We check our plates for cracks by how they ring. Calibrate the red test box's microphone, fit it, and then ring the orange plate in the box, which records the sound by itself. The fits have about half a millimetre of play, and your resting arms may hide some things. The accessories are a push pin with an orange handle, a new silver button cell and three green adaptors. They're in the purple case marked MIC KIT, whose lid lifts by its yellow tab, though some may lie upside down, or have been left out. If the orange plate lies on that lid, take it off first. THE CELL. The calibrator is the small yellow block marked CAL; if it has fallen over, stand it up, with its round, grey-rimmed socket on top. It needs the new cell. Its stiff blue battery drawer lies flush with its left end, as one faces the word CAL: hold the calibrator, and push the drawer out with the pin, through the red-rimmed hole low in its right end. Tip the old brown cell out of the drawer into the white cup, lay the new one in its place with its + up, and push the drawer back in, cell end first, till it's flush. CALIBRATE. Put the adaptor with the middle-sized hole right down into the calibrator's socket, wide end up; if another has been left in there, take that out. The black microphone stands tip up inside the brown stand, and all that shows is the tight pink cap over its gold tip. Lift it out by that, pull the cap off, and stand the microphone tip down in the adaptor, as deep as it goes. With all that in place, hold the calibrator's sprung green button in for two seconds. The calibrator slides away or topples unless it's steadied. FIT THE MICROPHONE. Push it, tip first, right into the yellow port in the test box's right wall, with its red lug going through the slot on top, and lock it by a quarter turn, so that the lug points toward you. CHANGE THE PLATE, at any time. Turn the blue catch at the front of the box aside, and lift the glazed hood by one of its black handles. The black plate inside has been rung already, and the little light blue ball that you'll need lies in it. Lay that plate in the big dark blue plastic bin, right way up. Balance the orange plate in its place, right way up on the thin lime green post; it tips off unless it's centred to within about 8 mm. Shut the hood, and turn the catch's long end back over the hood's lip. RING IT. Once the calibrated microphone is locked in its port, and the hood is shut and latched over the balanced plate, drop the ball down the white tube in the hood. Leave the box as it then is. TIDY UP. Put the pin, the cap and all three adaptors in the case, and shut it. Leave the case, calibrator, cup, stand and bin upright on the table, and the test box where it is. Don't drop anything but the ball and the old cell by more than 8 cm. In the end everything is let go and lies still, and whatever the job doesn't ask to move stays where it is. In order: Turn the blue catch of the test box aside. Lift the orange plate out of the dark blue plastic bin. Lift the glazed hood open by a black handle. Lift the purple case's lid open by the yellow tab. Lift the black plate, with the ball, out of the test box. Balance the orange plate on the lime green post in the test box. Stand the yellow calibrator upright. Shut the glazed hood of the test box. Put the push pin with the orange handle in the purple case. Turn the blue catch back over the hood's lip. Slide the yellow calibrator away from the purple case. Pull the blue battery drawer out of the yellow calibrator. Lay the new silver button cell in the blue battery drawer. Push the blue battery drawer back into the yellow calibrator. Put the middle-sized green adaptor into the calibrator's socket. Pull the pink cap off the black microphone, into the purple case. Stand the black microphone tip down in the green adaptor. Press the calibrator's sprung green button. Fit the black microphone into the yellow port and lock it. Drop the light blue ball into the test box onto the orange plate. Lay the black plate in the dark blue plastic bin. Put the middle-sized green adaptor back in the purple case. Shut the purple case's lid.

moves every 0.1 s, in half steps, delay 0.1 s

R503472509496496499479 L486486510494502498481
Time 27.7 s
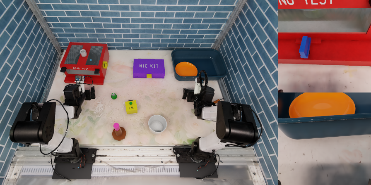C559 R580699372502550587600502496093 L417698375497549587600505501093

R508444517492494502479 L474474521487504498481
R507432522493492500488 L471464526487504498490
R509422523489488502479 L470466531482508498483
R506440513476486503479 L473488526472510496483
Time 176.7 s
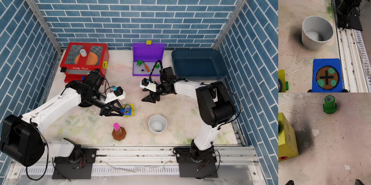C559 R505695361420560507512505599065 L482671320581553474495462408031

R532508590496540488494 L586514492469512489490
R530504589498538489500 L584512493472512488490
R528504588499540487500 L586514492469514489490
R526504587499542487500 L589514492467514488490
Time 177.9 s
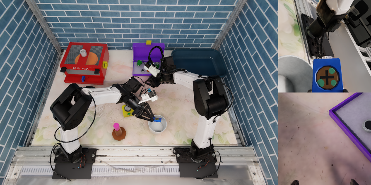C559 R511696389442572537561508579054 L519680315575523438470428437031

R495508562493550486500 L520498494489506495490
R493510569494556484500 L511498498493504496490
R490508570494558484500 L509504497
R499508552497544486500 L507510497
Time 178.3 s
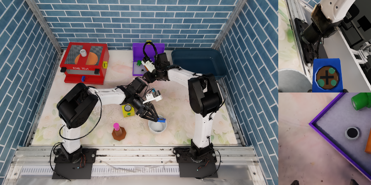C559 R508696397454577545576508564054 L520678315575518436467427440031

R504508548497544486500 L507512497
R506510545497542486500 L505512496
R501506549497542486500 L503508495
R500506536499532490500 L503502495
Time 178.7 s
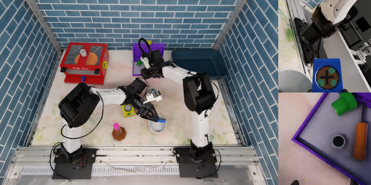C559 R507696403466580550587506549054 L521680314574518436467426442031

R503508528499528490500
R506510528499526490500
R502508533499526490500
R498506532501524491500
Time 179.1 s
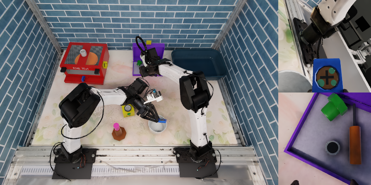C559 R507697405473582551591505541054 L521680314574517435466426442031

R498508528501524491500
R500508526502522489500
R501508520502518489500
R502506516503514492500
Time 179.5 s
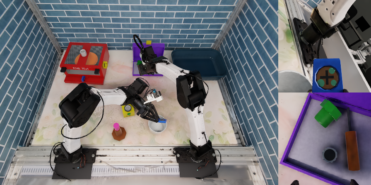C559 R506697408479583552594503533054 L521680314574517435466426442031

R504504512504510493500
R503504514506508494500
R502502516506506494500
R500502514506506494500
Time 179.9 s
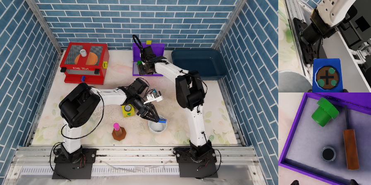C559 R507697408481584551595503531054 L521680314574517435466426442031

R498502513505504496500
R498500511
R500498507
R498496506
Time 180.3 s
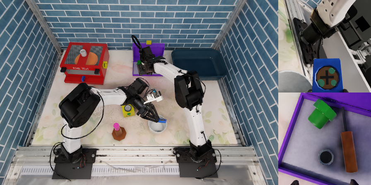C559 R507698409484583553596500529054 L521680314574517435466426442031

R499496504
R498496503
hold
hold
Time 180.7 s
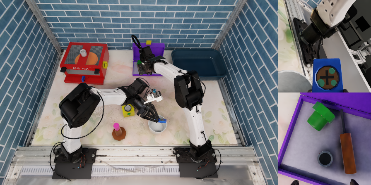C559 R507698410484583554596500529054 L521680314574517435466426442031

hold
L500502500471494526490
L500502500441486552490
L500502500418482573490
L500502500406480584490
L499498502401478588490
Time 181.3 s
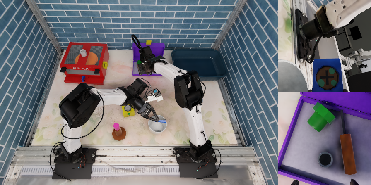C559 R507698410484583554596500529054 L521680314574518435488408462031

L501498503396478592490
L502498501395476594490
L501498503394476595490
L502498501394476595490
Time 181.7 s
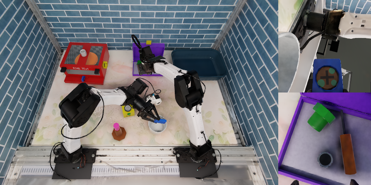C559 R507698410484583554596500529054 L521680314573517434536408516031

L502498501395476594490
L501498503394476595490
L502498501394476595490
L502498501423482569490
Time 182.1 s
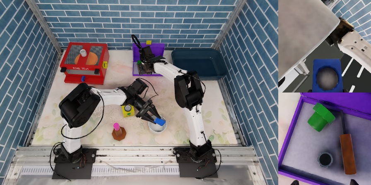C559 R507698410484583554596500529054 L521680314573517434564450558031

L501498503451488545490
L501498503475494524490
L501498503487496513490
L501498503492498509490
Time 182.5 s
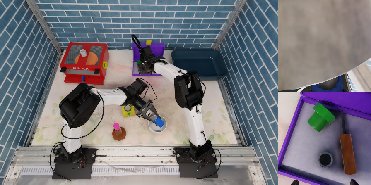C559 R507698410484583554596500529054 L521680314573516434568473568031

L501498503494498506490
hold
L501498503
L502498501
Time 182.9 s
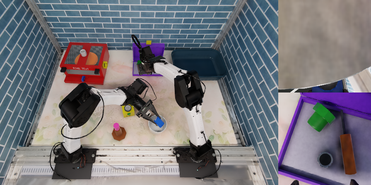C559 R507698410484583554596500529054 L521680314573516434568477570031

hold
R497508508500516500490 L502498501532506473490
R495514516500530500490 L502498501561512447490
R493522522498542499488 L502498501586518425490
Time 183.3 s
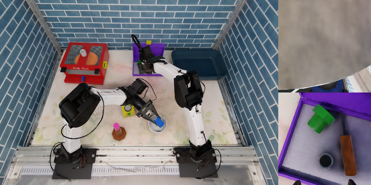C559 R505698412485582555597501524045 L521680314573516434567467566031

R497528519498548496493 L502498501598520414490
R505534518496538495495 L502498501607522407490
R514538514496528495500 L501498503609522404490
R522528507496518495500 L501498503612524403490
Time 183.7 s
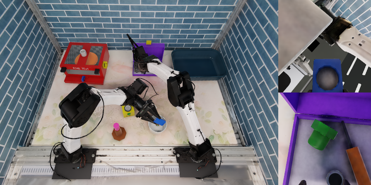C559 R501702416493582557600502508037 L521680314573517434549420534031

R519516500497512493500 L502498501613524402490
R517504497499508494500 L502498501613524402490
R516498498499506494500 L501498503613522402490
R516500498499506494500 L501498503613522402490
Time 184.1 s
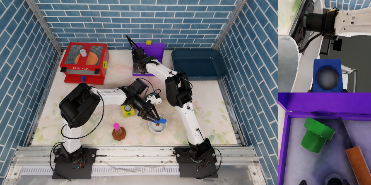C559 R502704416495583556600502506037 L521680314573518434510402485031

R514498497499504494500 L501500503613524402490
R513500499501504496500 L472494506594514430490
R508502498 L443486510575502459490
R506500499 L427480512558492481490
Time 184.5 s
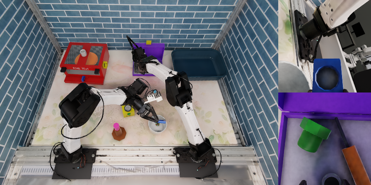C559 R503704416498582556600500504037 L519681314574520436475420446031

R504502498 L412472514552486494490
R504502498 L409478512548484500490
R502502497 L419490506539486506490
L416496504537486510490
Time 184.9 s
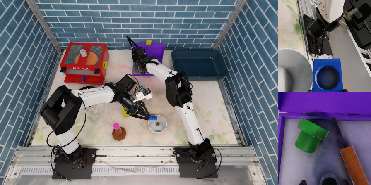C559 R504705416498583556600500503037 L506675316580530448478434428031

L413498505538484511490
R499494502 L418498504536486511490
R499492502 L415494506536486511490
R499492502 L414494508537486513490
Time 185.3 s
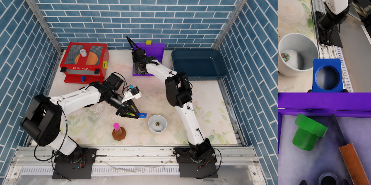C559 R504705416499583556600499503037 L495672318583540461487445417031

R499492502 L418500504533488512490
R499492502 L415498502533488512490
R498492503 L412498502534488513490
R499492502 L418502501530488513490
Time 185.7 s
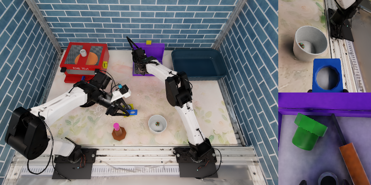C559 R504705416499583556600499503037 L484669320584548474496457410031

R499492502 L415504499533488515490
R499492502 L412510499535488516490
R499492502 L423514500529490514490
R499492502 L431532507531490515490
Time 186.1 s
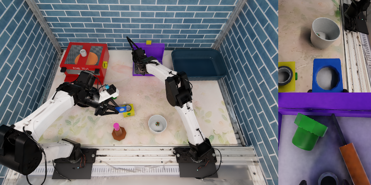C559 R504705416499583556600499503037 L471668323583554490508471404031

R499492502 L435552515533490515490
R499494502 L442554515530490513490
R499492502 L461562522528494512490
R499494502 L480570527528496509490
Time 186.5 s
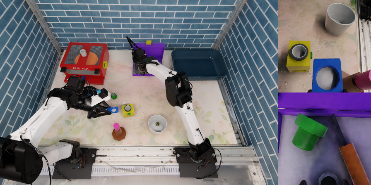C559 R504705416499583556600499503037 L462675325580560503517483403031

R499494502 L485586531525496509490
R499494502 L487564530522496507490
R499494502 L493560536523496505490
R499494502 L498564539524496507490
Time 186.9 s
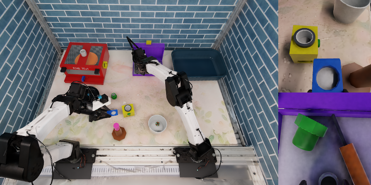C559 R504705416499583556600499503037 L461686327579561508519488402031

R499494502 L499582535520494506490
R499496502 L497560529518494505490
L499550531519496503490
L502540530521498502490
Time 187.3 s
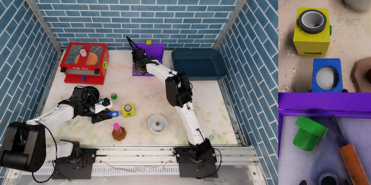C559 R504705416499583556600500503037 L460697329577563512521493403031

L502548523515498503490
L501544517512498503490
L501534517515498503490
L500526514515500503490
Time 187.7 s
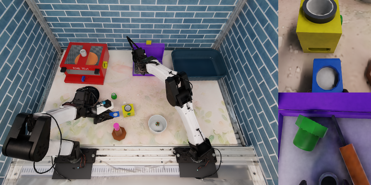C559 R504705416498583556600500503037 L460704331577563514522494403031

L500522512512500503490
L501520510511500502490
L500522507511500502490
L501524506509500501490
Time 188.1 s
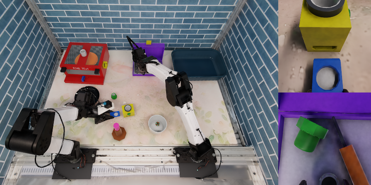C559 R504704416498582557600500503037 L461707332577562516522498403031

L500522507509500501490
L500514507508500503490
L499506504508502503490
L499502502506502502490
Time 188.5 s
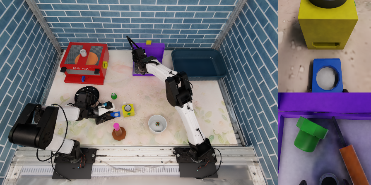C559 R504704416498582557600500503037 L461709333577562517522499403031

L497504501
hold
hold
hold
hold
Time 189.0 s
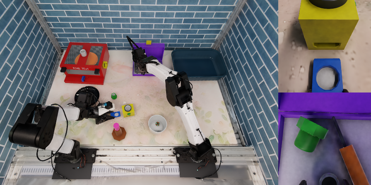C559 R504704416498582556600500503037 L461709333577562517522499402031

L498504499
L499504497
hold
hold
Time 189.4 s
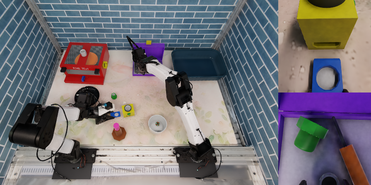C559 R504704416498583556600500503037 L461710333577562517522501402031

hold
hold
R501512498 L500500500500498500523
R501522498 L500500500500500500523
R503526499 L500500500500500500521
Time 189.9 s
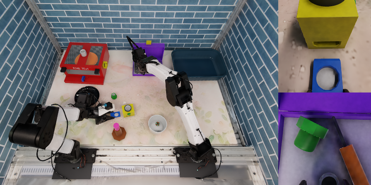C559 R504704416498583556600500503037 L461710333577562518522501402042

R503532499
R504528498 L496480502
R503524499 L493464503503498499500
R502522497 L493452507
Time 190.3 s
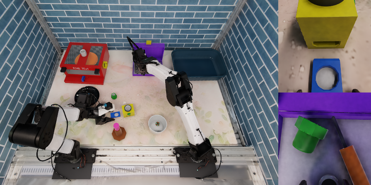C559 R504706417498582557600500503037 L461709333577562517521501402053

R502520497 L494458508
R502522497 L487470506
R502522497 L481480497
R502518497 L480480494497500501500
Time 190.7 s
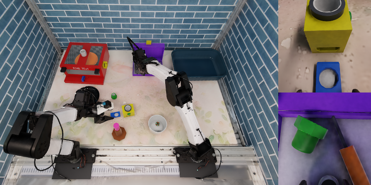C559 R504707416498582557600500503037 L459705333576562519523502403053

R501514498 L484478495
R501512498 L486476496
R501510498 L484478495498504496500
R501508498 L487476494498504496500
